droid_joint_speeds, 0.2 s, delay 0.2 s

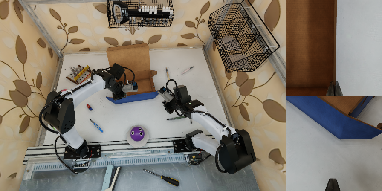R joints 20 59 28 -22 -14 -19, 240 -173 78, 47 44 -77, 69 -72 0, 0. L joints -34 101 77 -52 14 49, 291 61 99, 6 -33 -94, -99 -10 -3, 2. Camera -141 -33 889, 48 -2 -88, -6 -100 -1

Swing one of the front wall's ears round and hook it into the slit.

[-0.15, 0.42, 0.61, -0.26, -0.10, -0.13, 0.99, 0.00, -0.04, 0.02, 0.06, -0.04, -0.02, 1.00]
